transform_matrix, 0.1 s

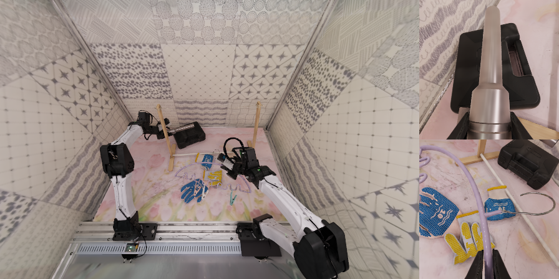R 279 -140 171, 44 62 -65, 88 -43 18, 9. L 567 220 136, 41 -69 -59, -91 -38 -19, 40. Camera -45 -60 800, 63 -1 -77, 0 -100 0
right matrix: 0.169 0.883 0.438 0.279 0.658 -0.432 0.617 -0.140 0.734 0.183 -0.654 0.171; gripper: 0.009
left matrix: 0.094 -0.907 0.410 0.567 -0.615 -0.377 -0.693 0.220 0.783 -0.187 -0.593 0.136; gripper: 0.040

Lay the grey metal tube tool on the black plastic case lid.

right matrix: 0.169 0.883 0.437 0.279 0.657 -0.431 0.618 -0.140 0.735 0.182 -0.653 0.171; gripper: 0.000
left matrix: 0.094 -0.888 0.450 0.598 -0.644 -0.399 -0.652 0.198 0.759 -0.229 -0.610 0.130; gripper: 0.000
